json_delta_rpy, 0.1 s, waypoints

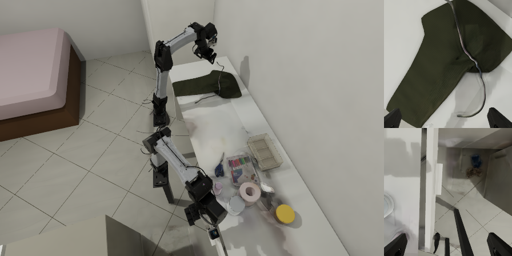R 197 -504 159, 5 -23 -97, -96 -27 1, 93. L 338 418 241, 28 19 -94, 67 -74 5, 93. Camera 133 -652 1061, 6 56 -83, 99 -10 0

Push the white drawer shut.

{"right": {"position": {"x": 1.4, "y": -0.2, "z": -0.2}, "rotation": {"roll": 0.4, "pitch": -0.3, "yaw": -0.2}, "grip": 1.00}, "left": {"position": {"x": -5.6, "y": -4.1, "z": 8.8}, "rotation": {"roll": 0.5, "pitch": -1.3, "yaw": -0.5}, "grip": 0.99}}
